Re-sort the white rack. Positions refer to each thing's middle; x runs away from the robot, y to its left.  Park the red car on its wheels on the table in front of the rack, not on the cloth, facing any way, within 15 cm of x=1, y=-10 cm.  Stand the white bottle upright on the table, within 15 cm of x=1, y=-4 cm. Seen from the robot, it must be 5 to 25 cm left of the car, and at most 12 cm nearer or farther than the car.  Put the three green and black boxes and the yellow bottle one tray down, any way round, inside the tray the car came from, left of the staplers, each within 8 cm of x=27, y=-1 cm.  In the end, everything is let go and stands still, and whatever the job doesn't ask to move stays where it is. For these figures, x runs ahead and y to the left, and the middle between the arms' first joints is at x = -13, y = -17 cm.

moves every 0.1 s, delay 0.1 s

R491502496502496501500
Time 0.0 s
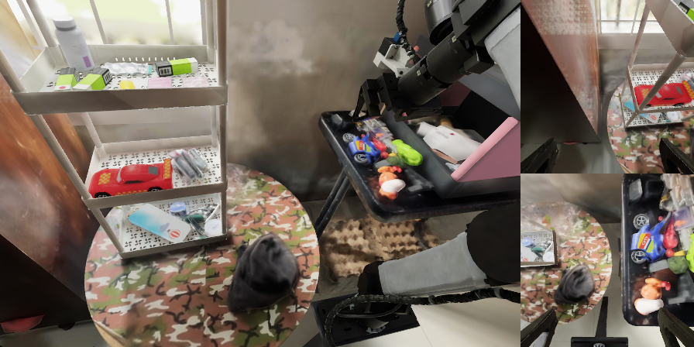C546 R562566359490589544598501519093 L393565307487555583599498517093

R482503492504492501500
R469506484507486502500
R460505478510481503500
R450507472513476505500
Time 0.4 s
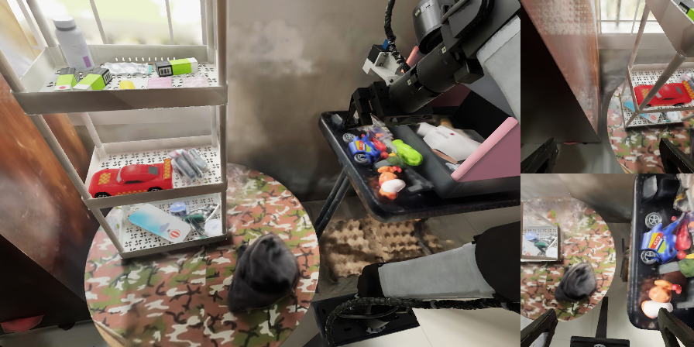C546 R554570354485588545595501530093 L393565307487555583599498517093

R442510470514472507500
R437513470515468509500
R435514472515467510500
R433514474514467511495
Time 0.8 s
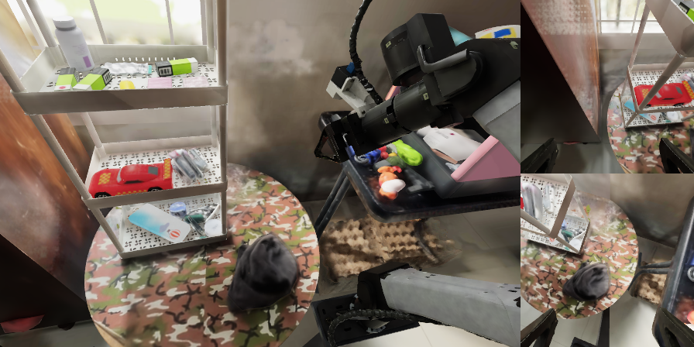C546 R536577342465582545580501560093 L393565307487555583599498517093

R430514476514467512495
R427514480512470514495
R426514483511473515500
R422513490509477516500
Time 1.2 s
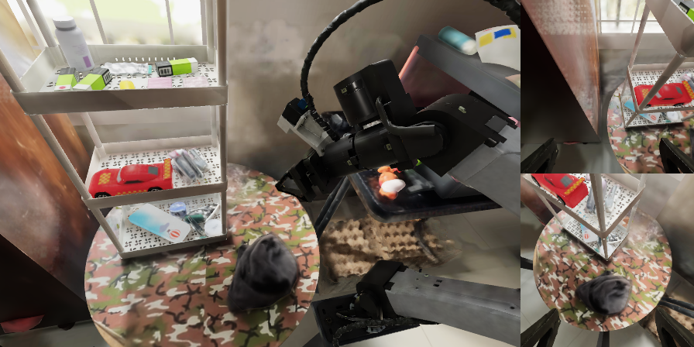C546 R515586332444575535553501585087 L393565307487555583599498517093

R419513495508480516500
R417512502507484516500
R417511505507487517500
R415501512508490520495
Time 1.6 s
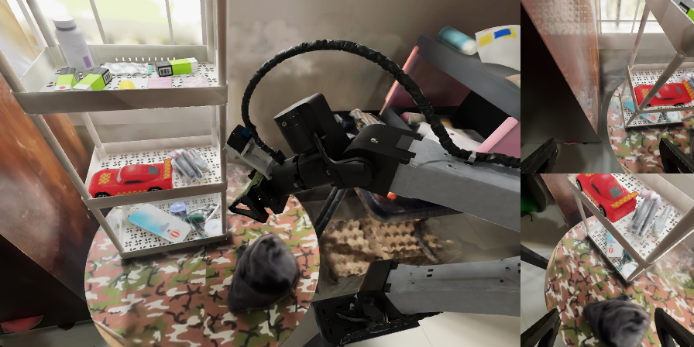C546 R491597330433570524535501594087 L393565307487555583599498517093

R412493516509492523495
R413492520508494524500
R414489522508495526500
R415481526508496528500
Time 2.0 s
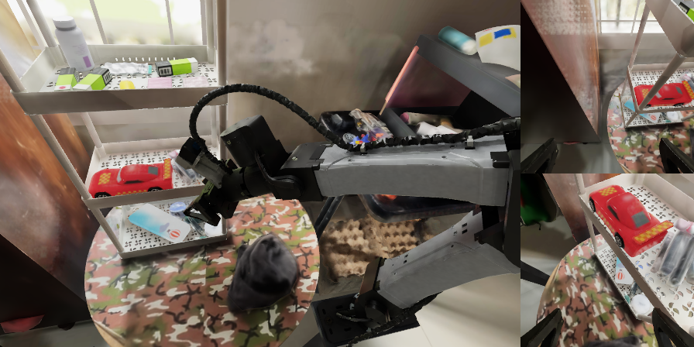C546 R468607336424562521528501596083 L393565307487555583599498517093

R418477527509497529500
R424471528508498530500
R430469527508498530500
R440467527507499528500
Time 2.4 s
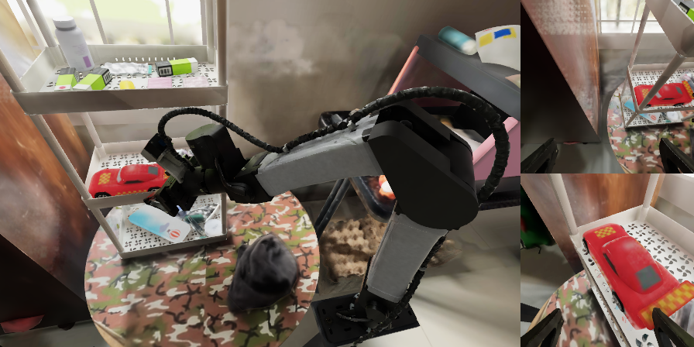C546 R447609345414545524527500596083 L393565307487555583599498517093

R448466526507499527500
R461467520506499523500
R470470514505499519500
R482475507504499513500
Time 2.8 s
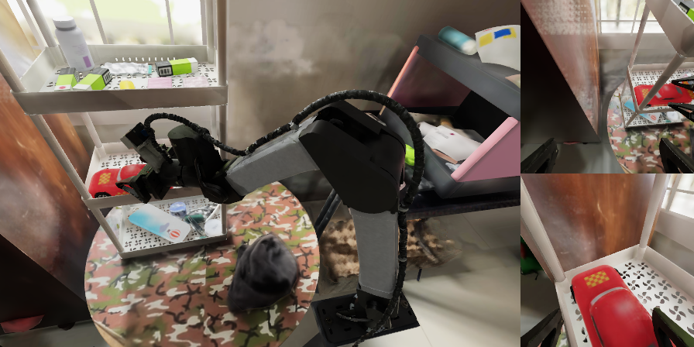C546 R434606351407527525526500597083 L393565307487555583599498517093

R488479504503499510500
R493484502502499507500
R494488502501499505500
R494490501501499504500
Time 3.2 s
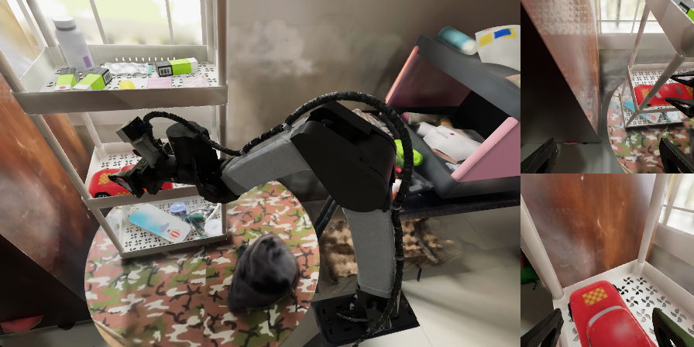C546 R432603352406522525526499597083 L393565307487555583599498517093

R495491501501499504500
R495491501501499504500
R495492501501499504500
R495492501501499504500
R495492501500499504500
R495493501500499503500
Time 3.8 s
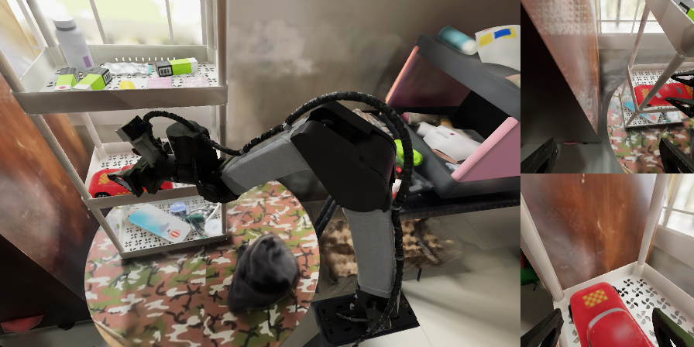C546 R432602352406521525526499597083 L393565307487555583599498517093

R495493501500499503500
R495493502501500503500
R495493502501500503500
R495493502500500503500
R496493502500500503500
R496493502501500503500
R496493502501500503500
R496493502501500503500
R496493502501500503500
R496493502501500503500
R496493502501500503500
R497495502
R498498501
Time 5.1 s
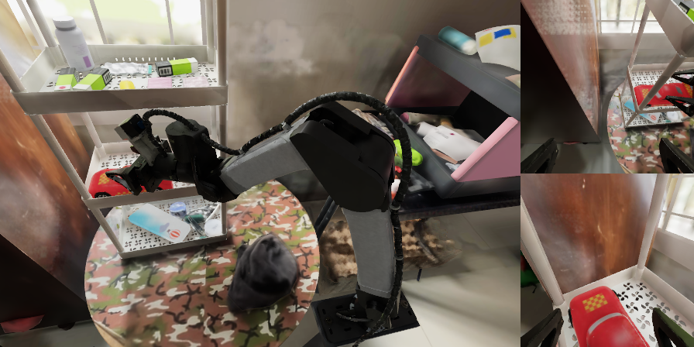C546 R431600353405519525526499597083 L393565307487555583599498517093

hold
hold
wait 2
R499508500499497496500
R498517500498494492500
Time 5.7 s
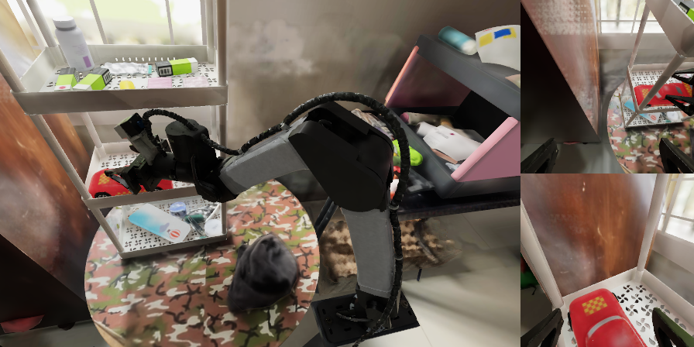C546 R431600353405518525525499597083 L393565307487555583599498517093

R497523500497492488500
R498529501497490486500
R500531500497490484500
R501531499497490484500
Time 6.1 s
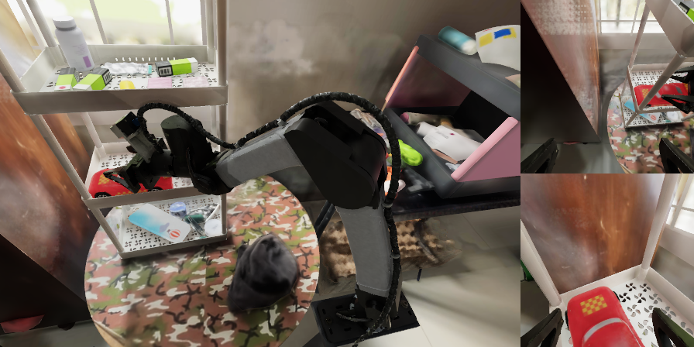C546 R428604354405526518519500598083 L393565307487555583599498517093

R503529497498491484500
R504528495498492485500
R506525495498493486500
R506522495499494488500
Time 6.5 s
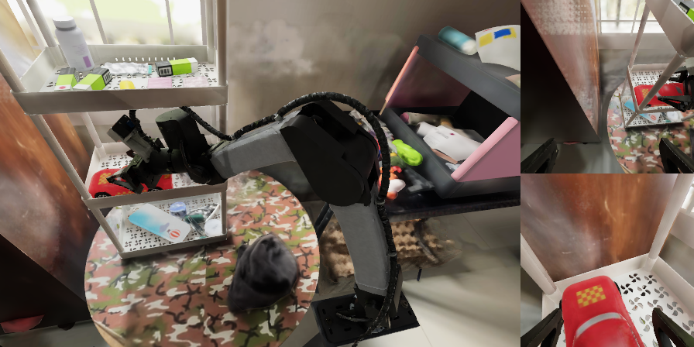C546 R428609355408537511512500599083 L393565307487555583599498517093

R509509492500495492487
R511497489502495497487
R512495487502495499486
R512495486501495499492
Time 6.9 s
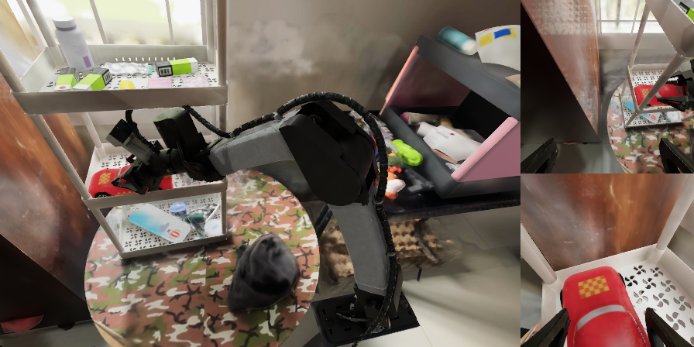C546 R429611354409540509509499600067 L393565307487555583599498517093

R510508492499500497494
R506521498497505495500
R504515504498508496500
R502509509498509497500
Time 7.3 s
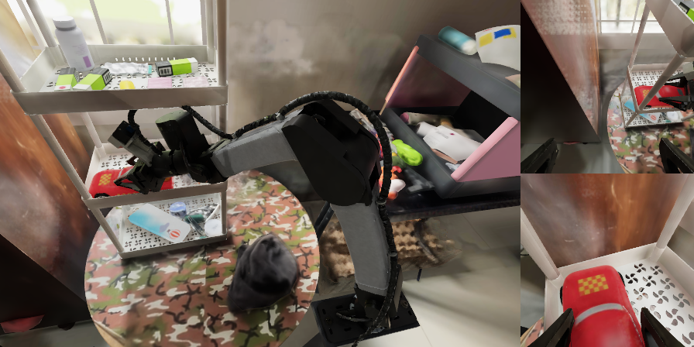C546 R429611354409540510510499599062 L393565307487555583599498517093

R501509511498509497500
R501510511499508497500
R501510512499509497500
R501510512499509497500
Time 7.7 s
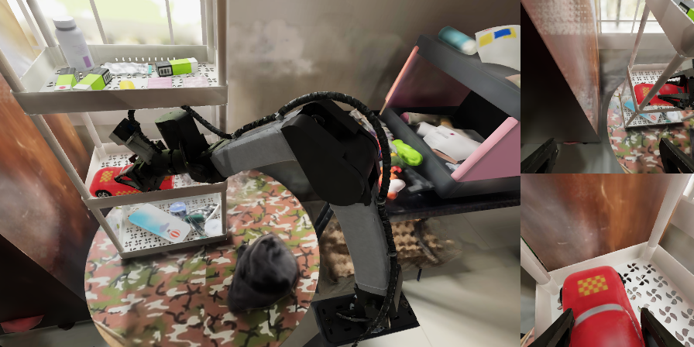C546 R429611356410540515516500599062 L393565307487555583599498517093

R501510512499509497494
R501510512500509497494
R501513512499509496493
R502517511498509494500
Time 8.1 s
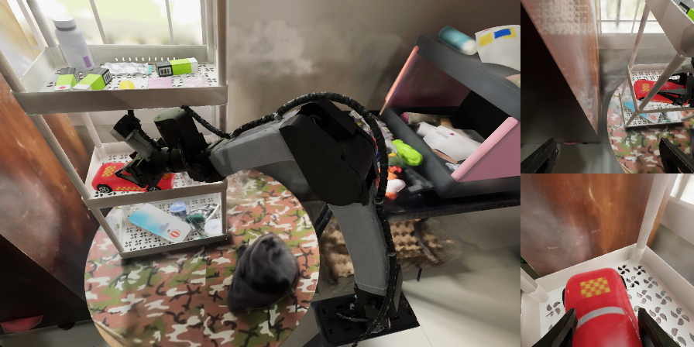C546 R428610359410539521522500597056 L393565307487555583599498517093

R502515509498507495500
R502514506499505496500
R506520501498504495500
R509526499498503493500
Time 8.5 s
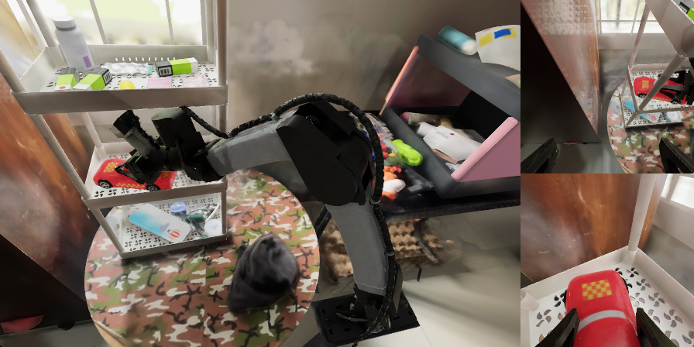C546 R428610361411539524526500597054 L393565307487555583599498517093

R509526499498503493494
R509527498498503493494
R509528498497503493460
R509528497497502493460
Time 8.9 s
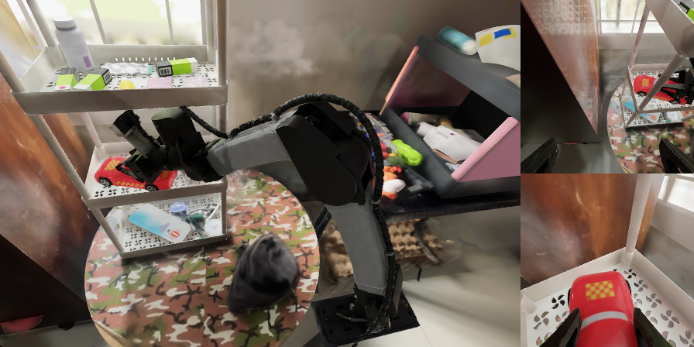C546 R428609362411537526527499596043 L393565307487555583599498517093

R510531495496501492460
R510531495496501492460
R510531495496501491460
R508514496497501494490
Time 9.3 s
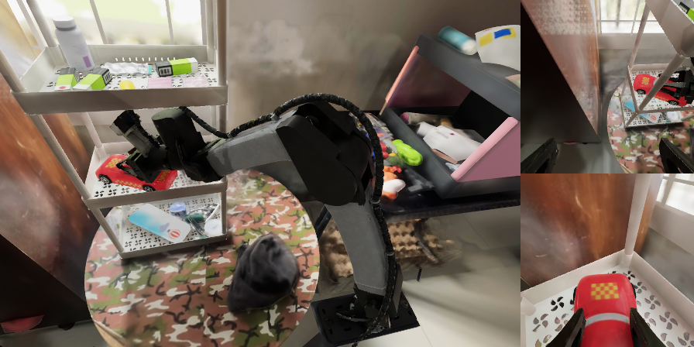C546 R428609362411537526528499596042 L393565307487555583599498517093

R507496497499501496490
R508488498501502500490
R508480498503502503490
R508473499505503507490
R507465500507503511490
R506461500510502513490
R505459500512502513490
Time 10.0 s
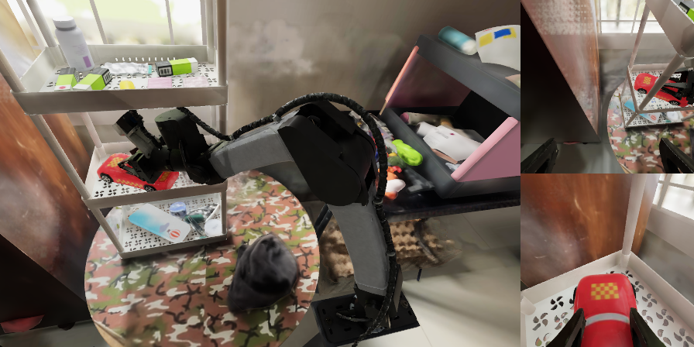C546 R429608362410533528529498596042 L393565307487555583599498517093

R504457499515502513490
R504455498516502513490
R504462493517502511490
R505468488517501508490
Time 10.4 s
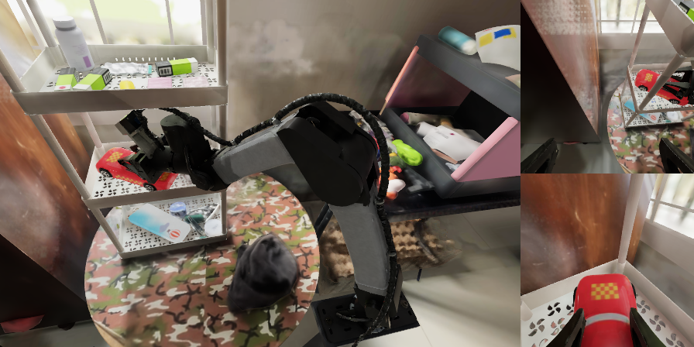C546 R429605362409524532531492595042 L393565307487555583599498517093

R503478494512501506490
R501488501507500504490
R501489504504501504490
R501490504504501503490
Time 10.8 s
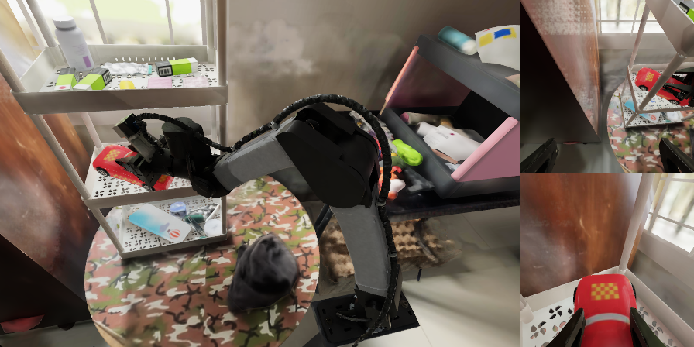C546 R429604361408520533531486594042 L393565307487555583599498517093

R500490501503500503490
R500491501503500503490
R500490501503500503490
R500491501504500503490
R500490501504500503490
R501490502503501503490
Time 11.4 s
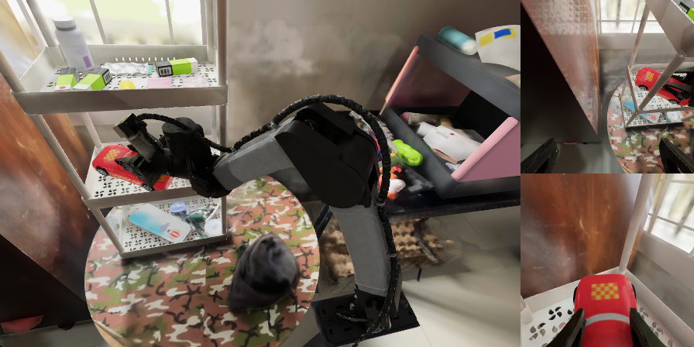C546 R429604361408520533531486594042 L393565307487555583599498517093

R501490502503501502490
R501490502503501502490
R501490501503500502490
R501490501503500502490
R501490501503500502490
R501490501503500502490
R501490502503501502490
R501490502503501502490
R501490501503501502490
R501490501503500502490
R501490501503500502490
R501490501503500502490
R501490501503501502490
R501490501503501502490
R501490501503501502490
R501490501503500502490
R501490501503500502490
R502479497508501505490
R504468493512501507490
R506463492517502509490
R507459492519503510490
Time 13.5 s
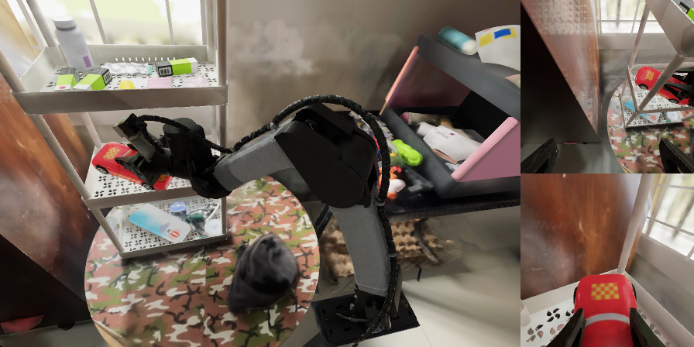C546 R430603361408516535532483593042 L393565307487555583599498517093

R508454489523503510490
R509450488526504510490
R512448487528505509490
R513445486529506509490
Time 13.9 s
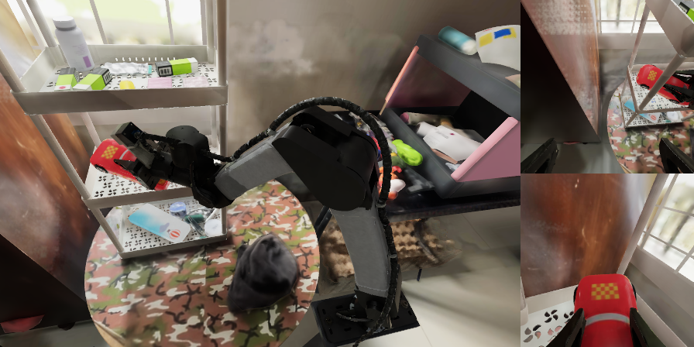C546 R430600357408508538534467588042 L393565307487555583599498517093

R516442485529508508490
R518440481529509508490
R525442475525511508490
R531445471520513507490
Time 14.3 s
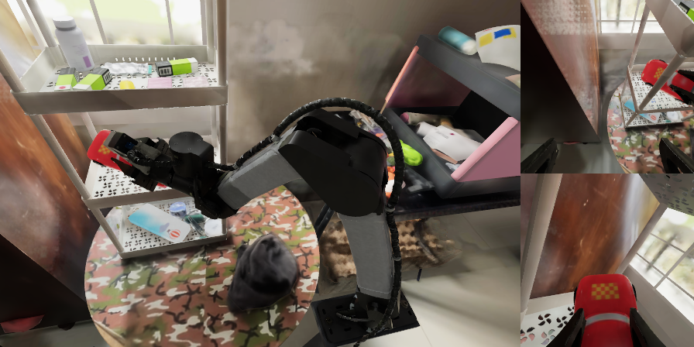C546 R433592352410497543538448577042 L393565307487555583599498517093

R535457465509514507490
R535472459498513507490
R535493455487512506490
R536508457479512505490
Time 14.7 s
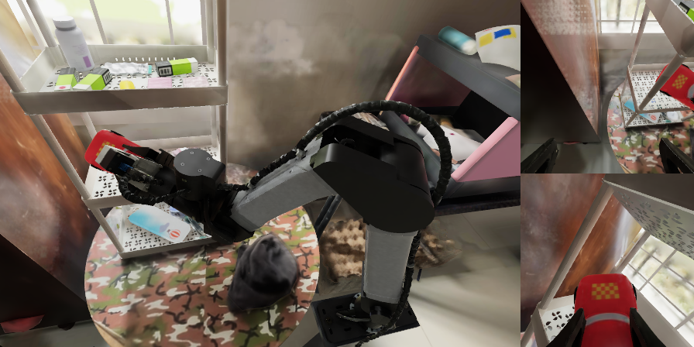C546 R440587336413495550544447572042 L393565307487555583599498517093

R537520456473513505490
R538528456469513505490
R536539461469514504490
R535546469471516502490
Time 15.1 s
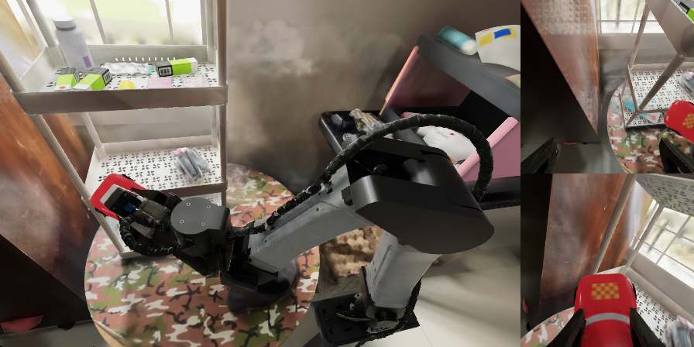C546 R448599317417510554549468581042 L393565307487555583599498517093

R533546481476518501490
R532545488479518501490
R534556495481521499490
R536568499481523497490
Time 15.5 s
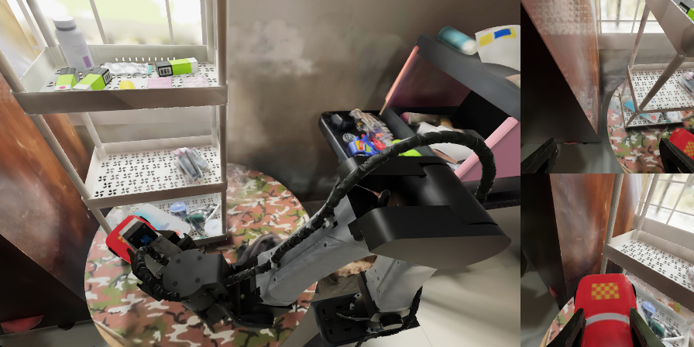C546 R454612309424523561559487579042 L393565307487555583599498517093

R534574504484525497490
R532574508486526498490
R530572513490525499490
R526567515492524501490
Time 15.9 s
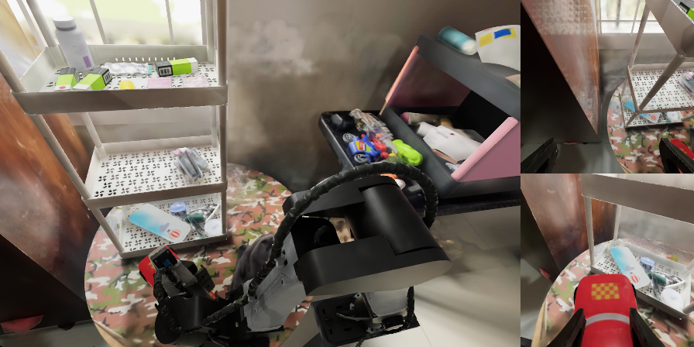C546 R462639308440539570574494567042 L393565307487555583599498517093

R522559517495521503490
R520553518497519504490
R516544516499516504490
R512536513501513505490
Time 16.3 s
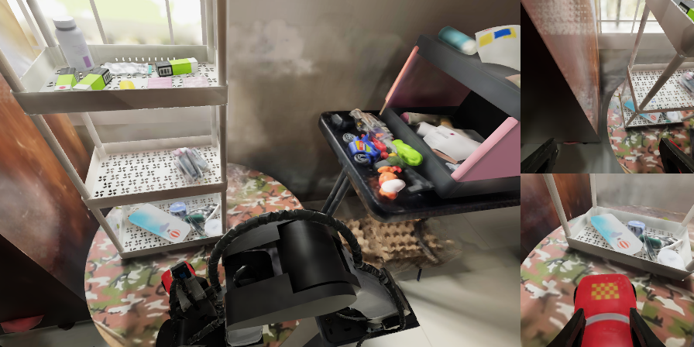C546 R467661311451545575583497556042 L393565307487555583599498517093

R508527511502510505490
R507522510503507504490
R507515509504505502490
R507510508505504500490
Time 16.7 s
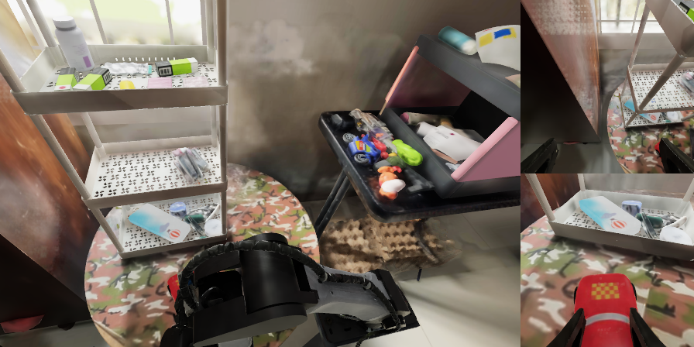C546 R467671312454542578586502551042 L393565307487555583599498517093

R509509506503502497519
R511508505503501495519
R511501504502501494530
R509492504502501494513
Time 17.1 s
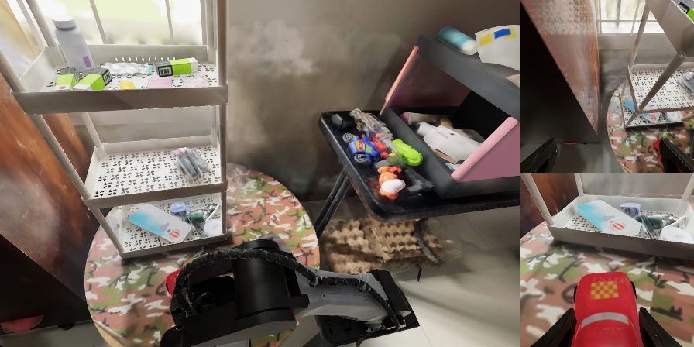C546 R466672312454541579587503550065 L393565307487555583599498517093

R510489504503501493515
R510487504503501493509
R509494503501501495505
R509503502500500496500
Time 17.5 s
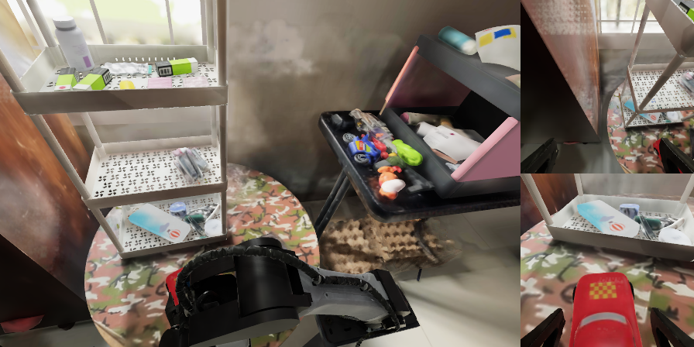C546 R466670312454541579587501550080 L393565307487555583599498517093

R509505502500500496500
R510504503500500496500
R510503503501501496500
R511503504501501495500
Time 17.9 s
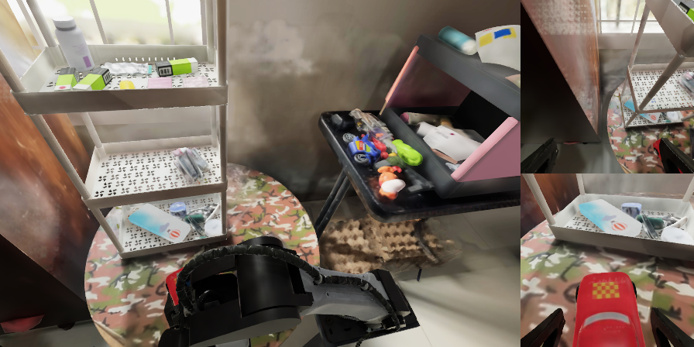C546 R466671312453542578586503550080 L393565307487555583599498517093

R511503504502501495500
R511503504502501495500
R511503504502501495500
R511503504502501495500
R511503504502501495500
R511503504502501495500
R511503504502501495500
R510502504502501495500
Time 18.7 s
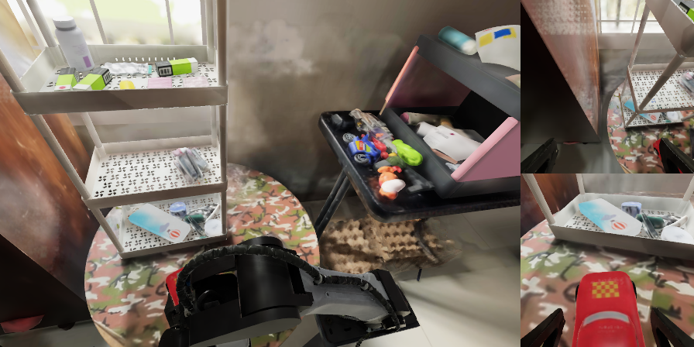C546 R467671312454543578586502550080 L393565307487555583599498517093

R507501503501501497500
R504499503
R502498502
R501498501
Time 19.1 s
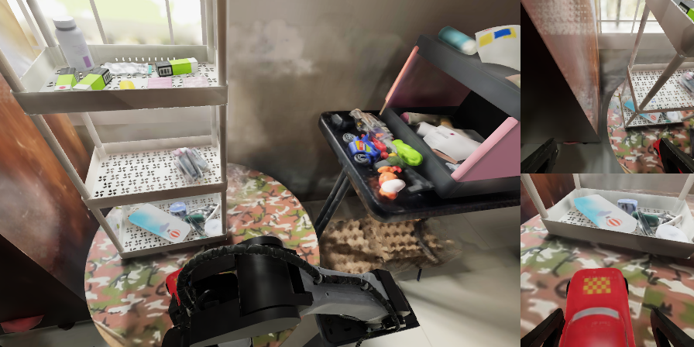C546 R469672313456544578587499550080 L393565307487555583599498517093

R500497501
R500497501
R500497500
R500497501
R500497501
R500497501
R500497501
R500497501
R499497500
R499497500
R499497500
R498497500
R498485500500500500500 L508495505503504500500
R497473499498500500500 L516491510506508501500
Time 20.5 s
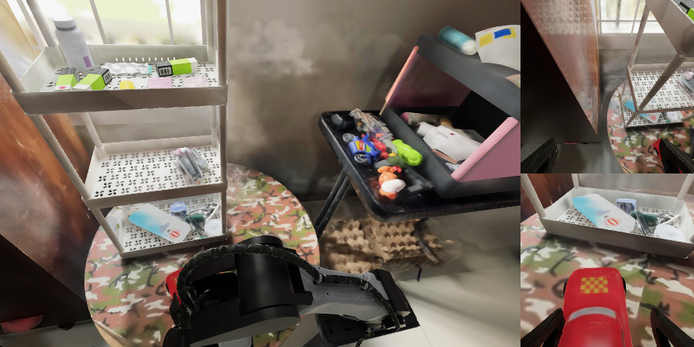C546 R469672313456544578587498550080 L394565307487555583599498517093

R498460497495500498500 L529481517511515501500
R497453495493500498500 L538474521515519502500
R508449496488499494500 L543469524517522501492
R522451499485498488500 L544467527517523500492
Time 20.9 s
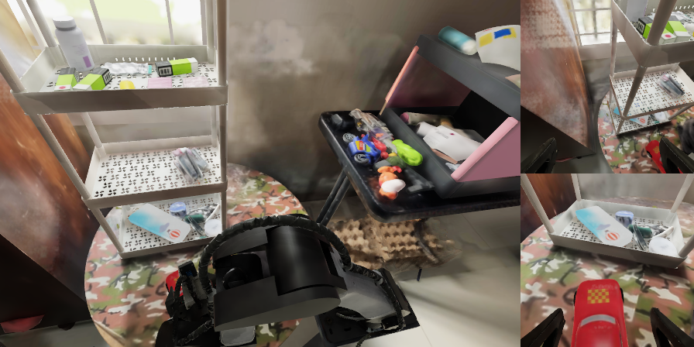C546 R468657312456548576587500549080 L406559312505545589600499495090

R540454505482498484500 L545464531518524499490
R550458509480497483500 L547463535518525498494
R562470512480496481500 L549459543518524497489
R569478513481496480500 L551455550519523496492
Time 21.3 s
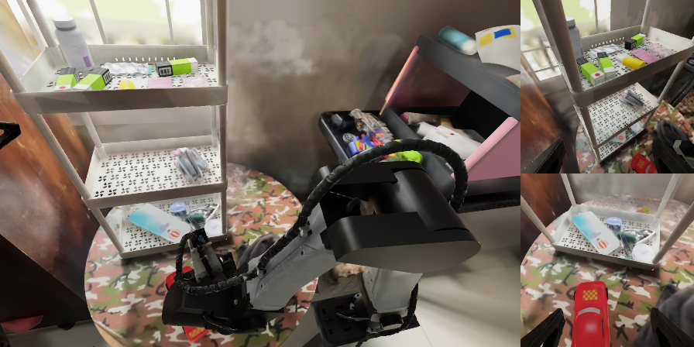C546 R481638317461563567588503548080 L423550321536531588592499462076

R572484512482495481500 L551460558517519496489
R573487511484494483500 L549464563516516495493
R573490511486495485500 L544469565513511496490
R572493509487495486500 L540473566512507496493
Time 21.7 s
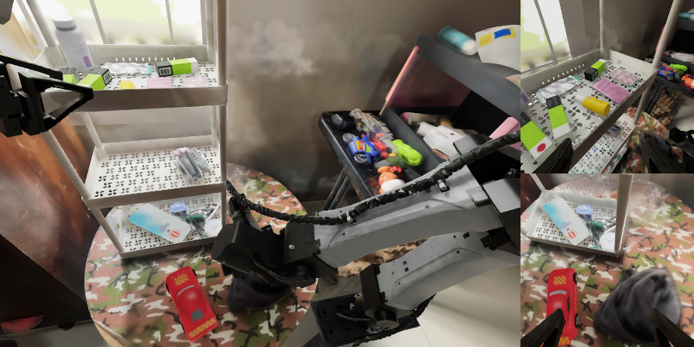C546 R503629325470576558589501545080 L442548340559526577580497440063

R564497506489495488500 L534479565509504497491
R558499502491495490500 L530480562509502498494
R546504497493495491500 L523487557505500501500
R537505495494496492500 L520496552502500503500
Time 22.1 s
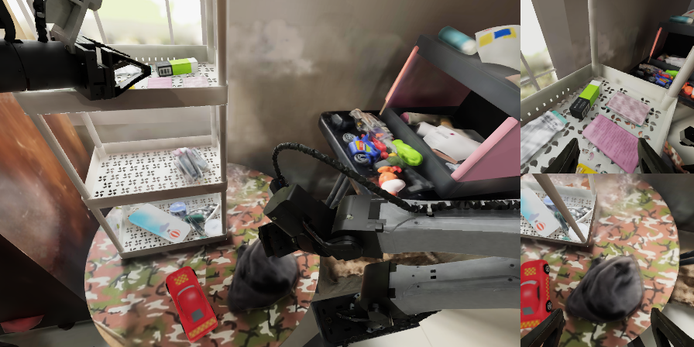C546 R523626330477581553591499541080 L454549361564525573576496435054

R515500497496496497500 L515499544499500505500
R498493500498496501500 L511501539497500507500
R490492500499496503500 L507498528497499507500
R489491500500496503500 L504497520498499506500
